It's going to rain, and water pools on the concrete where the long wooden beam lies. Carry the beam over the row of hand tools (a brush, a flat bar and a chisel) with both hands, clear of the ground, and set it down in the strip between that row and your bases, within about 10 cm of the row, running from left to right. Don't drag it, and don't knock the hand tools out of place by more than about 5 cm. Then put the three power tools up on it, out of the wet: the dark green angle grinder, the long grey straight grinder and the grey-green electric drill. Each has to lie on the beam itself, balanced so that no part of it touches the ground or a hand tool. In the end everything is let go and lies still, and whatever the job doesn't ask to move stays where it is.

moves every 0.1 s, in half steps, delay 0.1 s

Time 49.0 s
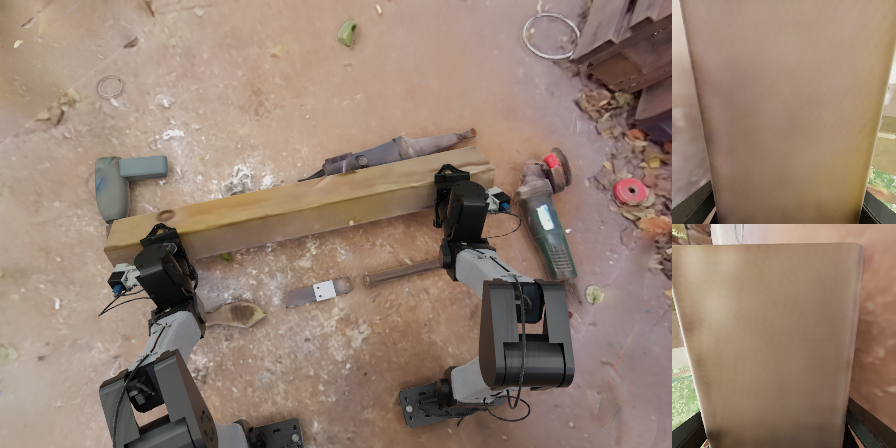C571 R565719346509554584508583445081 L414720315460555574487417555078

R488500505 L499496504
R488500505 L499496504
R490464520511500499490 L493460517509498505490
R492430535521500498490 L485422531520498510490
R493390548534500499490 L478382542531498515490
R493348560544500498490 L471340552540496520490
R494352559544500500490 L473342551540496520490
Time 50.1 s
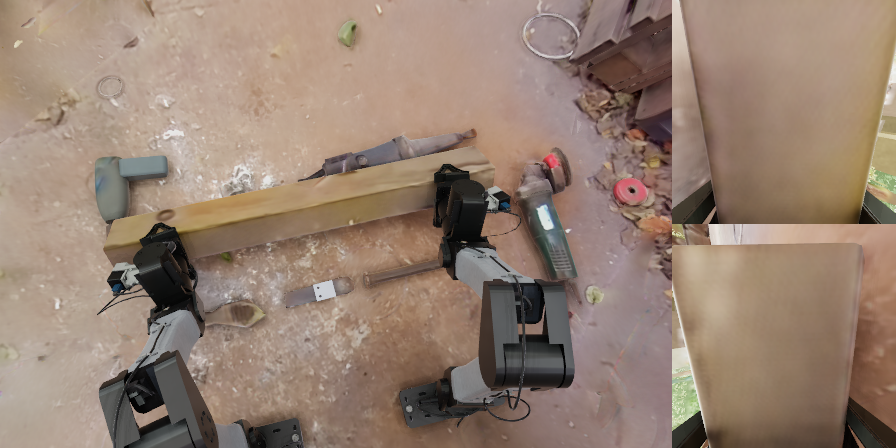C571 R565719346510555583508583444081 L414720315460556573487418556078

R494354557546500498490 L474348549540498520490
R494356557544500500490 L474352547540498520490
R495358555544500498490 L475358543539496517490
R496364551542500497490 L478366540537496517490
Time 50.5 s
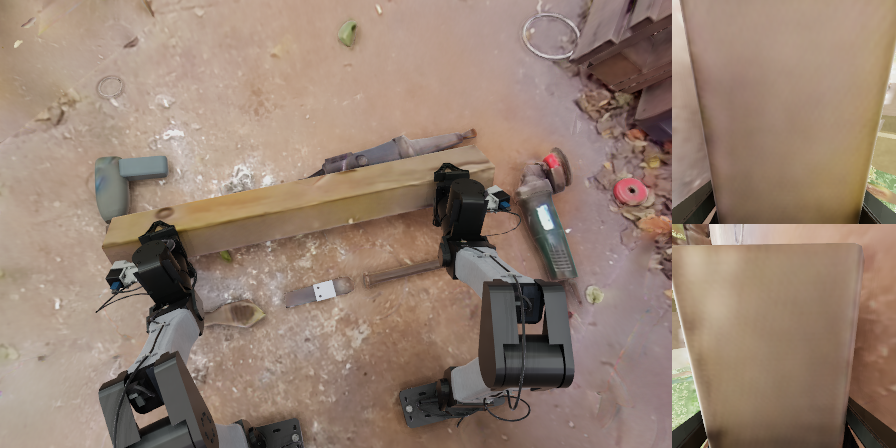C571 R565719346510554583507583445081 L414718316460555573488418555078

R501346540533500495490 L482350528529496514490
R511340522519502491490 L486356513514496510490
R516368500498502485490 L490386493492496506490
R520402487484502483490 L492418483477496502490
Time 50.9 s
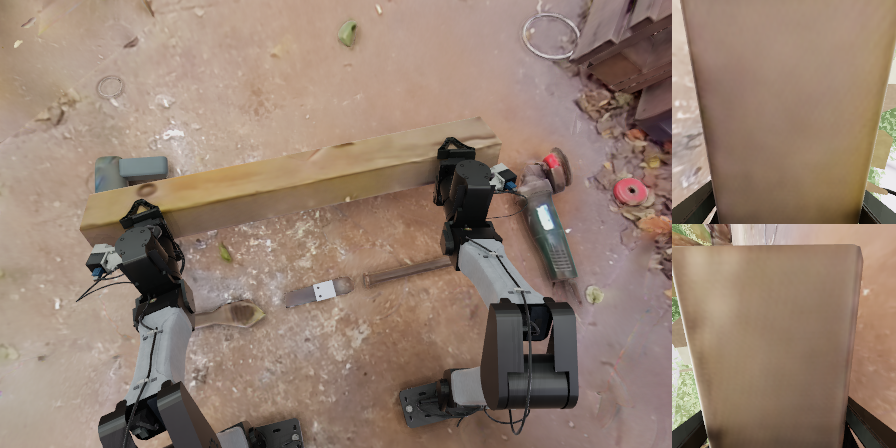C571 R563699352508545589505589455081 L412697321458545579490411546078

R521442485478502481490 L493458481473496501490
R520466487478502481490 L492484483473496501490
R520472489480502482490 L491494487475496499490
R520474489480502482490 L491494487475498501490
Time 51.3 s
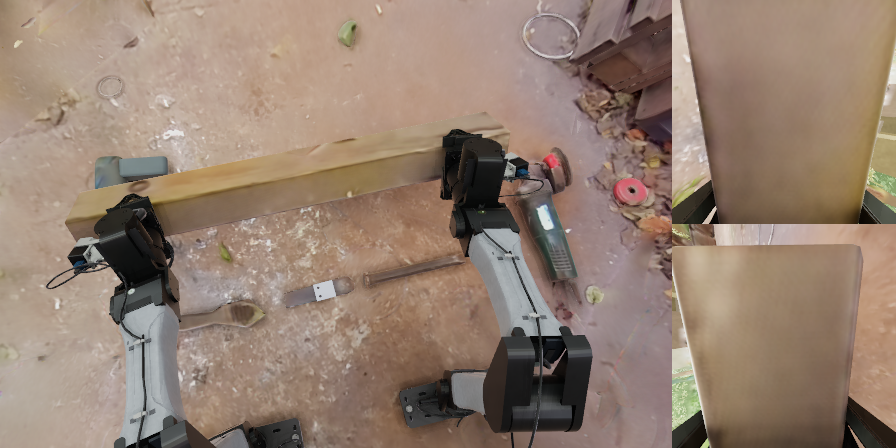C571 R563691350509558581508581442081 L412689318459558571488420558078

R519476491480502484490 L492494492475498501490
R519482493480502484490 L491500493473498499490
R519494493476502483490 L491510493471498498490
R519506491471502484490 L493526494468498497490
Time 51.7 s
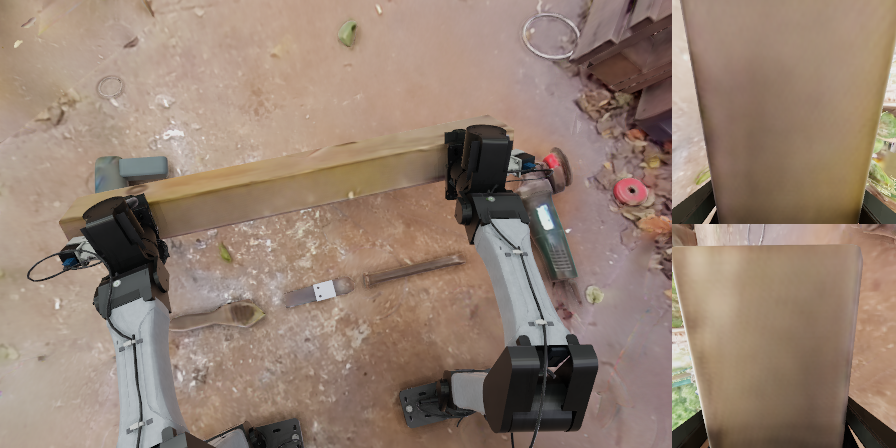C571 R564687348511565575510574434081 L413686316460565564486426566078

R519520491468502483490 L493544494462498495490
R517536490464500481490 L494556492458500494490
R516542488461500483490 L494562490458500494490
R516542488461500483490 L495562488458500494490
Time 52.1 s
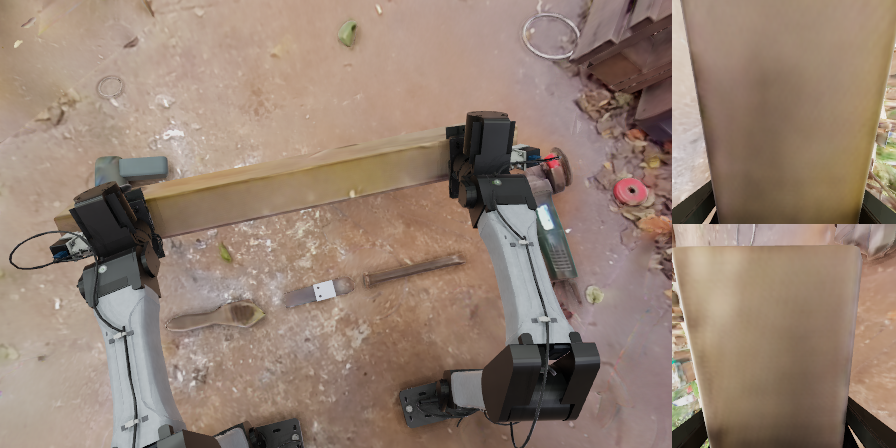C571 R564684346513575565512564424081 L413683314462575554484437576078

R518540488463500483490 L496560491458500492490
R516540486463500485490 L498558491458502492490
R517542484461498485490 L499560489458502492490
R518544482459498484490 L500566485457502492490
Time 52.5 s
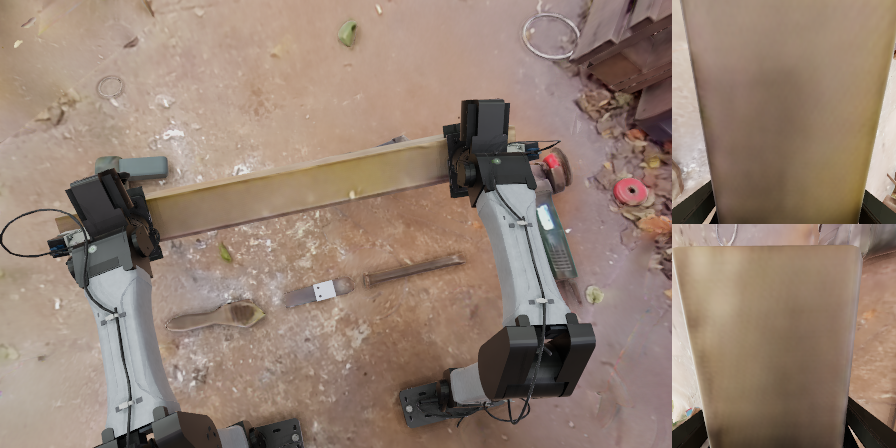C571 R564685345516583554514552416081 L413684313464583543481449584078

R516550480458498486490 L502570486455502489490
R517554478456498486490 L502574486455502489490
R515556475456498486490 L502574484453504489490
R514556473456498488490 L504576480451504488490
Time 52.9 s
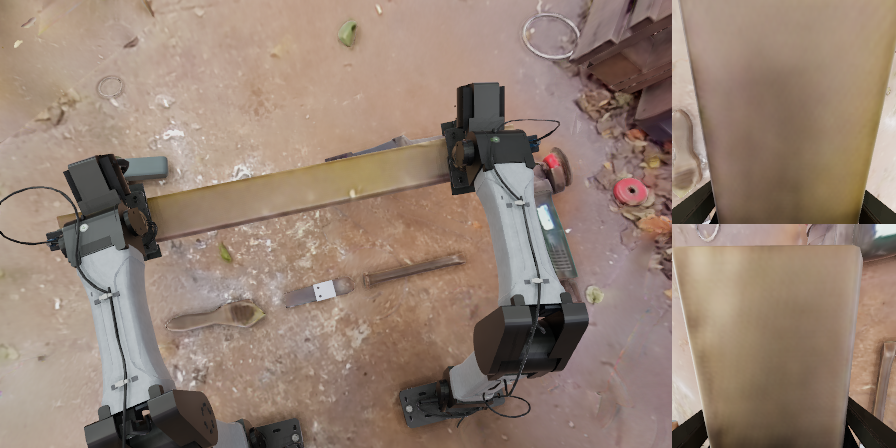C571 R564686345518589543516540410081 L414685313467589532480460590078

R513558470452496486490 L507578477449504488490
R513558468450496486490 L507582475446502487490
R513558468449496488490 L507582475447504487490
R512560466449496488490 L510584474446504487490
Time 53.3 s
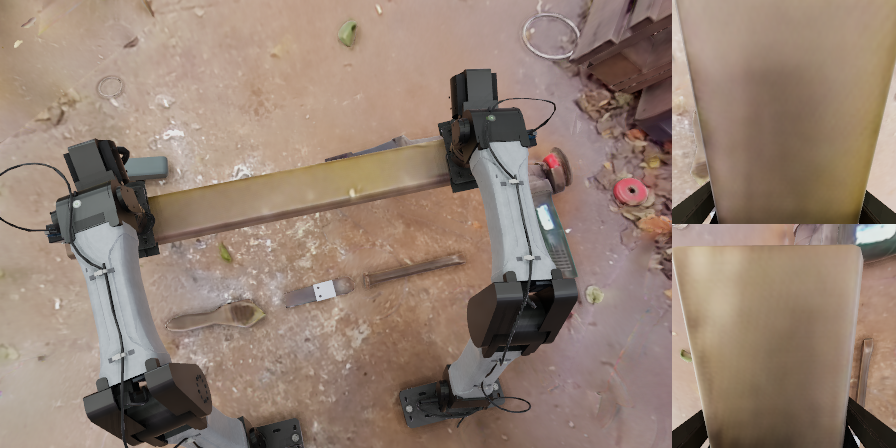C571 R564687345520593530517527405081 L414686312471594520479474594078

R510560465447496487490 L511584470444504484490
R511558462451496488490 L511580470448504485490
R510554465459496491490 L510578472458504488490
R510548463465496492490 L513574470463504490490
